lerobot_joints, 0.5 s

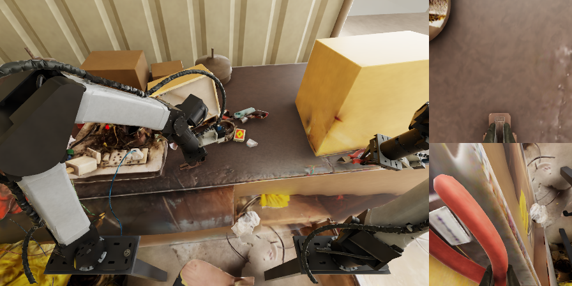R joints -41 100 58 -42 -14 65, 264 -486 32, 24 11 -96, -94 28 -21, 13. L joints -38 107 63 -29 9 28, 286 51 18, 13 -31 -94, -92 -39 1, 8. Camera -79 4 557, 62 0 -78, 0 -100 0
{"right_j1.pos": -41.2, "right_j2.pos": 99.7, "right_j3.pos": 58.3, "right_j4.pos": -42.1, "right_j5.pos": -14.0, "right_j6.pos": 65.0, "right_grip.pos": 14, "left_j1.pos": -38.2, "left_j2.pos": 107.0, "left_j3.pos": 62.6, "left_j4.pos": -28.6, "left_j5.pos": 9.3, "left_j6.pos": 27.5, "left_grip.pos": 9}

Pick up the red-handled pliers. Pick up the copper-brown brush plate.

{"right_j1.pos": -39.2, "right_j2.pos": 85.9, "right_j3.pos": 55.5, "right_j4.pos": -51.2, "right_j5.pos": -14.4, "right_j6.pos": 60.3, "right_grip.pos": 0, "left_j1.pos": -38.2, "left_j2.pos": 107.0, "left_j3.pos": 62.6, "left_j4.pos": -28.6, "left_j5.pos": 9.3, "left_j6.pos": 27.5, "left_grip.pos": 0}
